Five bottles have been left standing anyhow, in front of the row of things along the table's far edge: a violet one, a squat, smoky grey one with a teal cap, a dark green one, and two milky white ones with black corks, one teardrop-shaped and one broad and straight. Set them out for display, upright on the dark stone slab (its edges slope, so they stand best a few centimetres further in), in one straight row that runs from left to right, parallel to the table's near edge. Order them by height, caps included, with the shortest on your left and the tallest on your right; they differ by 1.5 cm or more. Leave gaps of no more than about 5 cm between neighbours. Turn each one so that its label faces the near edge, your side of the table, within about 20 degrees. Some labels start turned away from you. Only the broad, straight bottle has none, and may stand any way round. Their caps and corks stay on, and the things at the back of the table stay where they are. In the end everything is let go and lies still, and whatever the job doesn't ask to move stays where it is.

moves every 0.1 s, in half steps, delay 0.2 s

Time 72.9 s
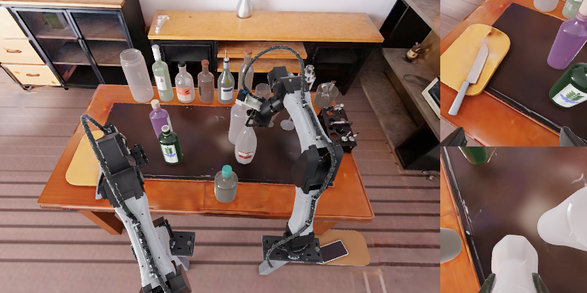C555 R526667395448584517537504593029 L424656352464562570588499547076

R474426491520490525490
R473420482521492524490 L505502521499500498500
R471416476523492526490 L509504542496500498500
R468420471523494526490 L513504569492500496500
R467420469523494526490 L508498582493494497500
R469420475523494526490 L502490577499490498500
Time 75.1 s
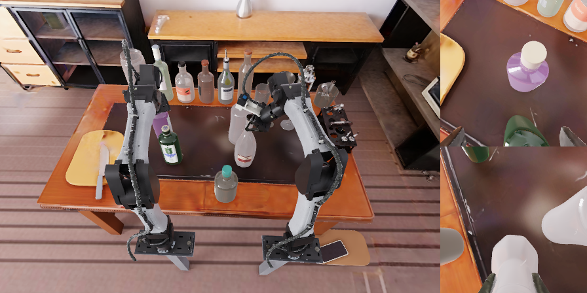C555 R526669392448583519538503592029 L436660408474579555589498545076

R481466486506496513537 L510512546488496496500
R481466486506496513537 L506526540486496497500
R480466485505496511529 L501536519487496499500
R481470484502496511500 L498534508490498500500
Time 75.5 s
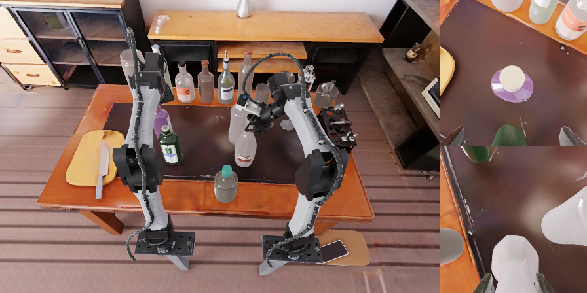C555 R526669392447583520538502592064 L438660417475581553589498546076

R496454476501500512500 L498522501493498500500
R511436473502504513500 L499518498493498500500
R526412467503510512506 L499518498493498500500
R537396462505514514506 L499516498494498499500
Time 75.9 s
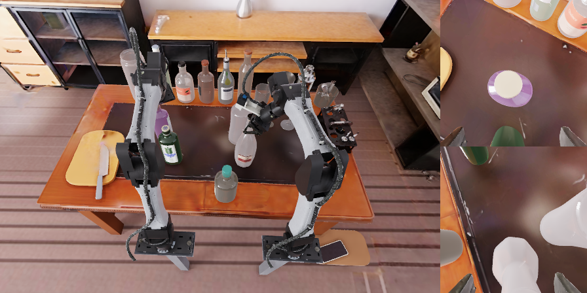C555 R525668392447583520538502593064 L438662418475582551589499546076

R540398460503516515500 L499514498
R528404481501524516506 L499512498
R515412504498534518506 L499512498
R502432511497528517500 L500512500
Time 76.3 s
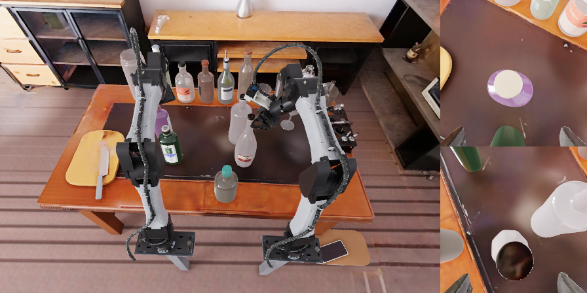C555 R533654391448580530547498588073 L438663418475583550589499546076

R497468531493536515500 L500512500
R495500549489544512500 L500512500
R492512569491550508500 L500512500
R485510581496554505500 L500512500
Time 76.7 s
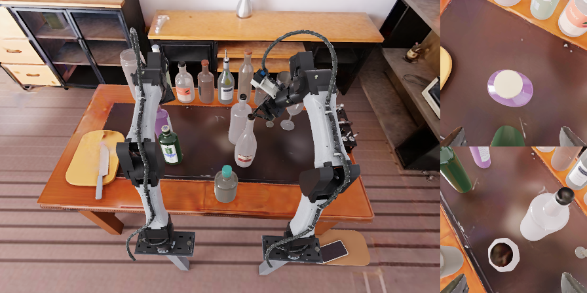C555 R534644394448576539559498581075 L438663418475583550589499546076

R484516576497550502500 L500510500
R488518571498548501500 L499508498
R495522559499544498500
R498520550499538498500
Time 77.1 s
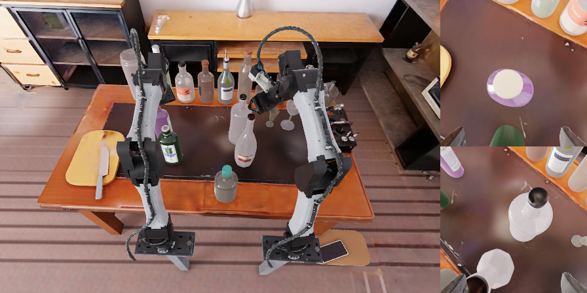C555 R532649405461579548578501562075 L438664418475584549589500546076

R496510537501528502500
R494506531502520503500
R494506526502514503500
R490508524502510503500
